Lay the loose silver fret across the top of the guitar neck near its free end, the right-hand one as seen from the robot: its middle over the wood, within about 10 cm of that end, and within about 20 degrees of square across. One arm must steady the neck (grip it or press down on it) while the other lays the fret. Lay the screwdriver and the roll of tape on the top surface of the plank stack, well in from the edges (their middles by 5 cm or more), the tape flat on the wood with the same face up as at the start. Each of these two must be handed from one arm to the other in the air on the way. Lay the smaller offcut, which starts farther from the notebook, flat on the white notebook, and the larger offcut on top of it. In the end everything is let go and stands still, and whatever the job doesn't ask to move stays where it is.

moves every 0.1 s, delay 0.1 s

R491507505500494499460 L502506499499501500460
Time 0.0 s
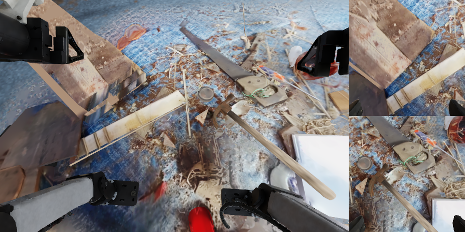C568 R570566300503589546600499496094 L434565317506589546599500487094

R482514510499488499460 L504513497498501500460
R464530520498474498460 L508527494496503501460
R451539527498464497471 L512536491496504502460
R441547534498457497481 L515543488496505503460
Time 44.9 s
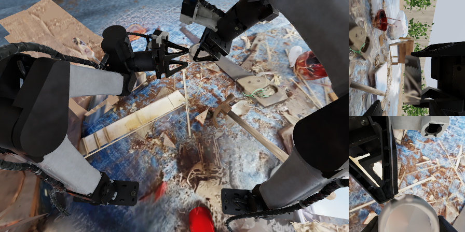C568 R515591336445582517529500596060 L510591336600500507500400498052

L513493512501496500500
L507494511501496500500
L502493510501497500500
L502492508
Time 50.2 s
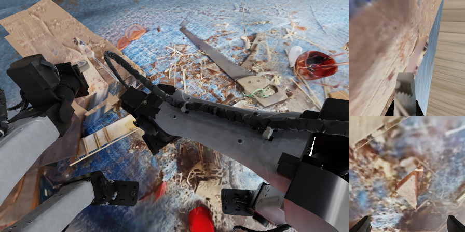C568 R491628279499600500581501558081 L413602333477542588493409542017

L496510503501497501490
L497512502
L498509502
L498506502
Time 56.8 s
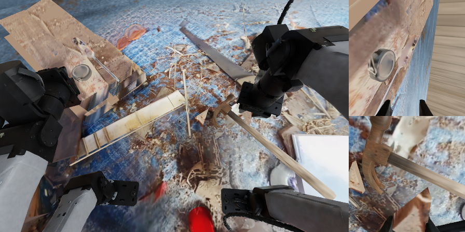C568 R559611294501600500587500450033 L416590320475541588493409540031

R581499481500529500490
R579499475500529500490
R577500472501530500490
R574503466501530500490
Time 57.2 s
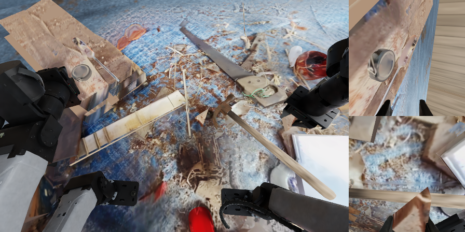C568 R585612285500600500560499420033 L416590320475541588493409540031

R573505464501530500490
R571507463501529499490
R570507463502528498490
R559513469502524497490
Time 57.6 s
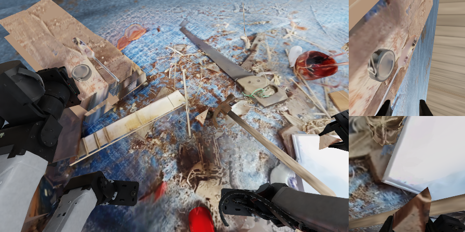C568 R607615271498600498525499403033 L416590320475541588493409540032

R550518475502520497490
R534525488502511497490
R523529497502504496490
R514525502502500496490
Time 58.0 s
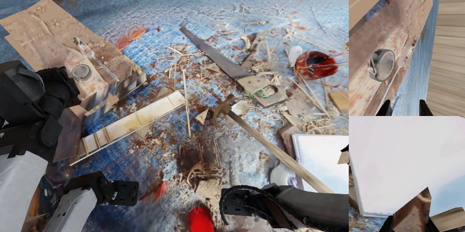C568 R616621266499600499512499401033 L416590320475541588493409540032

R509520502501499497490
R509515504501499497490
R508513503
R505514502
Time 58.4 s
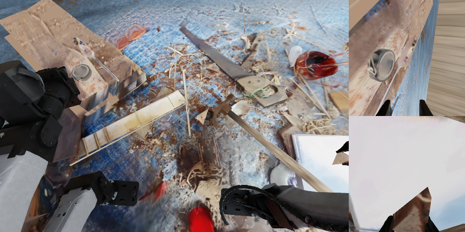C568 R617626266500600500511499401033 L416590320475541588493409540032

R504514501
R504511501
R504507501
R504505501
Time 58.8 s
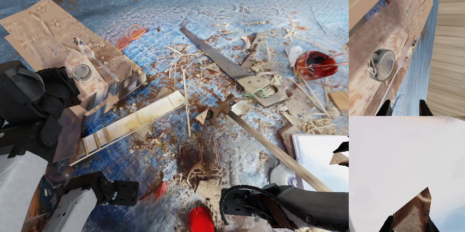C568 R617628266501600500511500401033 L416590320475541588493409540032

R503504501
R503504501
R502504500
R502504500
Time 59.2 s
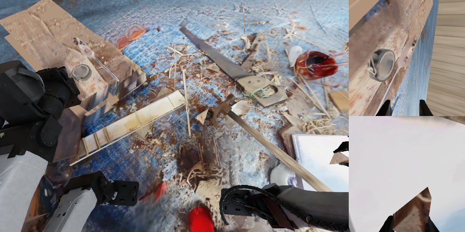C568 R617629267501600500511500401033 L416590320475541588493409540032

R501503500
hold
hold
hold
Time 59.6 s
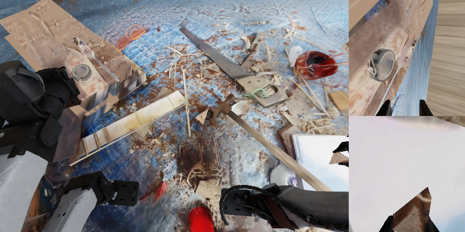C568 R618629267501600500512500401033 L416590320475541588493409540032

hold
R500500500500500501516
R499500500500500501516
R500499500500500501514
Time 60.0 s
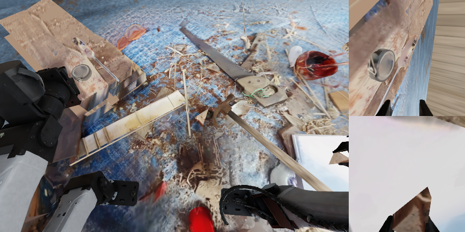C568 R618630267501600499512499401047 L416590320475541588493409540032

hold
R500487500
R500476500
R489458509501496500500
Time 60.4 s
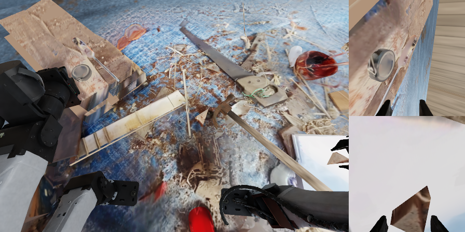C568 R618627267500600499513499401047 L416590320475541588493409540032

R478445517501492499500
R455450530501485499500
R438461540501480499500
R426476540500478501500
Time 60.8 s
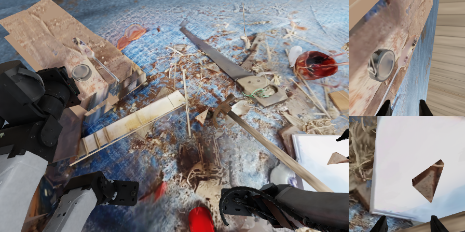C568 R608615276503600501529500404047 L416590320475541588493409540032

R423486536499479502500
R422493529499480502500
R423494527499481501500
R423495525501483500500
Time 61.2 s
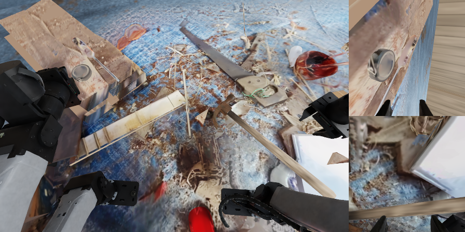C568 R583612288501600500557499418047 L416590320475541588493409540032

R424495526503484499500
R424498524505485497500
R425500524507486496500
R427508523508486495500
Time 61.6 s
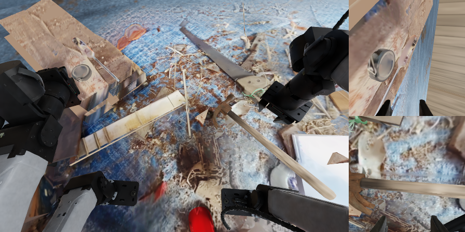C568 R556612296502600502577499437047 L416590320475541588493409540032

R430516522509487495500
R433528519508487495500
R435534518508487496500
R444532517509489497500
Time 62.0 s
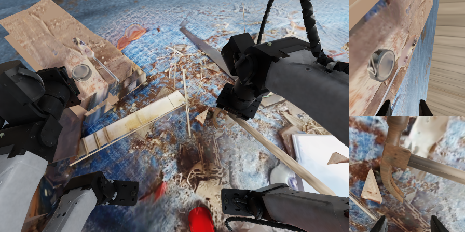C568 R530621299506600507591498458047 L416590320475541588493409540032

R451527518510491498500
R465518516510495499500
R474512515508497499500
R486505511506500499500
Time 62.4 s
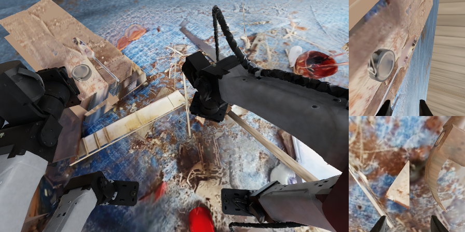C568 R519629301507599513595498468047 L416590320475541588493409540032

R494501509505502500500
R497498508505502500500
R498497507504502500500
R498497506503502500500
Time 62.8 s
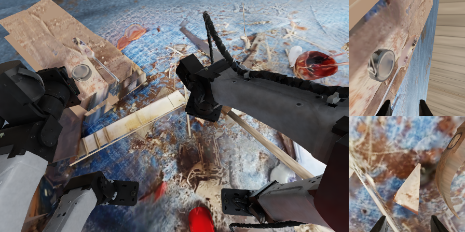C568 R518629302507599515595498468047 L416590320475541588493409540032

R498497504503502500500
R498497504503502501500
R498497504
R499498502
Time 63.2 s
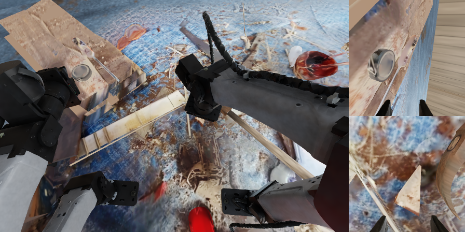C568 R517629303507598516594499466047 L416590320475541588493409540032

R499498501
R500498501
hold
hold
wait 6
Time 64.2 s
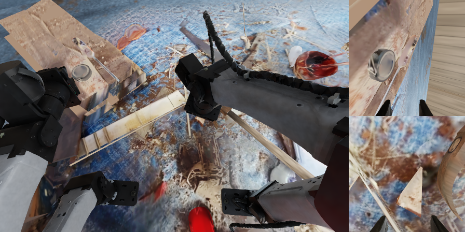C568 R517629303507598517594499466047 L416590320475541588493409540032

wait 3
R500508498
R500515497
R501520496
R501522496
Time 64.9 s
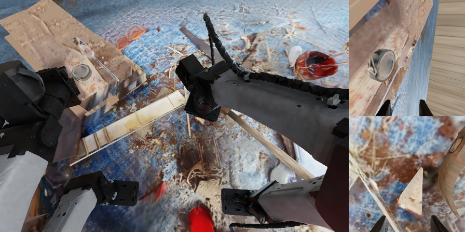C568 R518631302507598517594500466047 L416590320475541588493409540032

R500522498
R499524499
R499525499
R500526498498499498500
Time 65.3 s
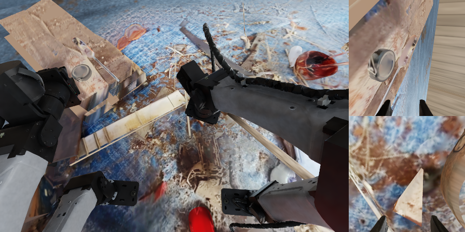C568 R518635303506598518594501466047 L416590320475541588493409540032

R501521497497499498500
R501516497498499498500
R501512497
R501512496497500498500
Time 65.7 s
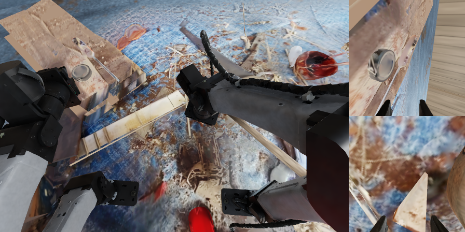C568 R517637303505598519594501466047 L416590320475541588493409540032

R502511495497500498500
R502511495497500498500
R502510495497500498500
R501506496
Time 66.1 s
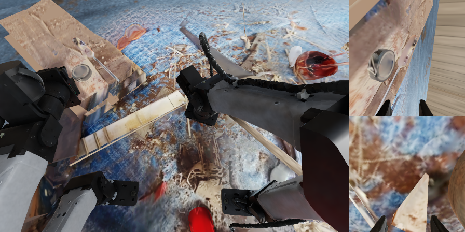C568 R518639302507598517594500466047 L416590320475541588493409540032

R501503498
hold
hold
hold
R501500499500500500460
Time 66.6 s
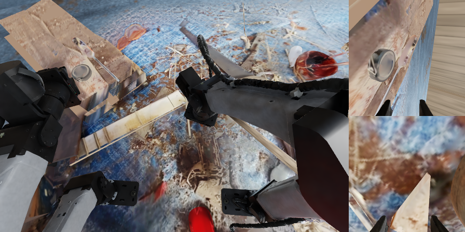C568 R517640302507598517594499466047 L416590320475541588493409540032

R501500499500500500460
R501500500500500500465
R501500500500500500465
R500500500500500500465
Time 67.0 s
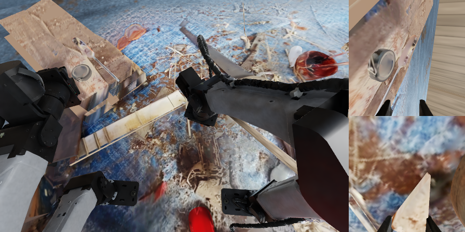C568 R517640302507598517594499466036 L416590320475541588493409540032

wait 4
R501488499
R501477499
R511453498500502500490
R519431500501505501490
R540427499503514501490
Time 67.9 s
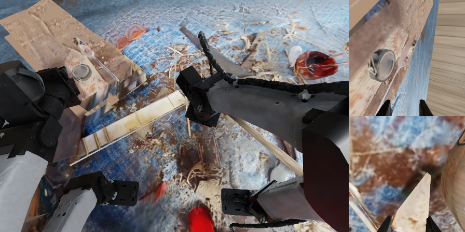C568 R521629302507598517593499463036 L416590320475541588493409540032

R561436494502523501490
R578456482498528499490
R582466478496529499490
R581476474497529499490
